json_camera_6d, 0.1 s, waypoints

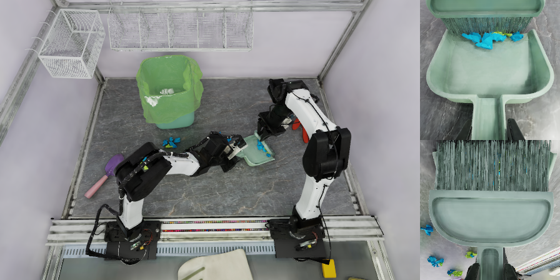R 202 -15 928, -32 60 74, 44 78 -44, 22. L 113 69 981, 70 0 71, 44 79 -43, 26. Camera 935, 1 -48 -88
{"right": {"position": [0.202, -0.015, 0.928], "rotation": [0.840, -0.179, 0.513, 0.437, 0.783, -0.443], "gripper": 0.022}, "left": {"position": [0.113, 0.069, 0.981], "rotation": [0.562, -0.610, -0.558, 0.435, 0.792, -0.428], "gripper": 0.026}}

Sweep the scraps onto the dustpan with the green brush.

{"right": {"position": [0.187, -0.009, 0.918], "rotation": [0.833, -0.155, 0.531, 0.427, 0.790, -0.440], "gripper": 0.001}, "left": {"position": [0.114, 0.068, 0.980], "rotation": [0.567, -0.612, -0.551, 0.440, 0.791, -0.426], "gripper": 0.000}}
